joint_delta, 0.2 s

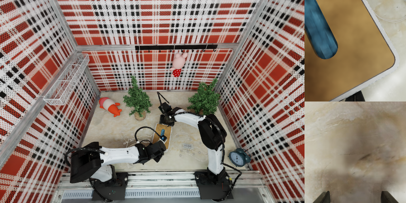R joints 37 116 82 -36 6 45, 374 -49 44, 33 11 -94, -13 -98 -16, 56. L joints -69 82 39 -16 -14 -23, 153 11 60, 40 -39 -83, -68 -73 1, 0. Camera -121 55 879, 65 0 -76, -1 -100 0

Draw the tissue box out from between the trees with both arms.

R537468460497498536499 L457454468466465472500
